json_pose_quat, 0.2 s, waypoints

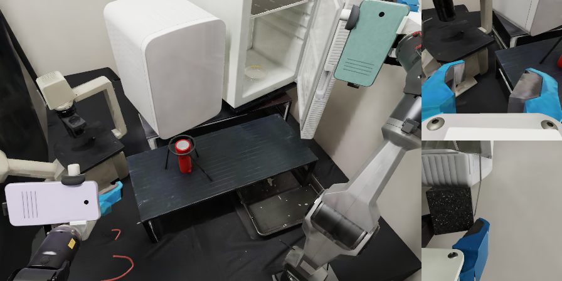R 288 -563 605, 83 -55 -2, 1 -1 100, 57. L 342 145 269, 86 -31 -40, -34 -94 0, 70. Camera -121 37 839, 63 -27 -73, -39 -92 0
{"right": {"position": [0.288, -0.563, 0.605], "rotation": [0.617, 0.628, 0.338, 0.332], "gripper": 0.057}, "left": {"position": [0.342, 0.145, 0.269], "rotation": [0.095, 0.825, -0.143, 0.539], "gripper": 0.070}}

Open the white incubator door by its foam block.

{"right": {"position": [0.284, -0.587, 0.608], "rotation": [0.626, 0.625, 0.341, 0.318], "gripper": 0.052}, "left": {"rotation": [0.095, 0.825, -0.142, 0.539]}}
